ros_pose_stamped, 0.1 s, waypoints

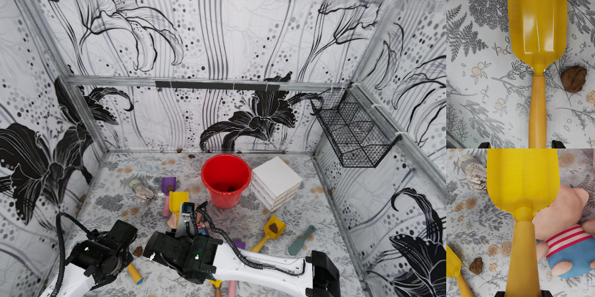R 214 93 224, 67 26 -69, 6 -95 -30, 25. L 159 301 121, 24 24 -94, 70 -72 -1, 40. Camera -59 -12 893, 68 -4 -73, -3 -100 3
right_pose: {position: {x: 0.2140, y: 0.0929, z: 0.2241}, orientation: {x: -0.919, y: 0.028, z: -0.362, w: 0.153}}
right_gripper: {position: 0.0246}
left_pose: {position: {x: 0.1592, y: 0.3008, z: 0.1212}, orientation: {x: -0.913, y: -0.369, z: -0.157, w: 0.068}}
left_gripper: {position: 0.0405}

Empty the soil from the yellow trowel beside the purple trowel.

right_pose: {position: {x: 0.1620, y: 0.1419, z: 0.1473}, orientation: {x: -0.885, y: -0.072, z: -0.440, w: 0.131}}
right_gripper: {position: 0.0000}
left_pose: {position: {x: 0.1602, y: 0.3006, z: 0.1216}, orientation: {x: -0.912, y: -0.373, z: -0.159, w: 0.068}}
left_gripper: {position: 0.0412}
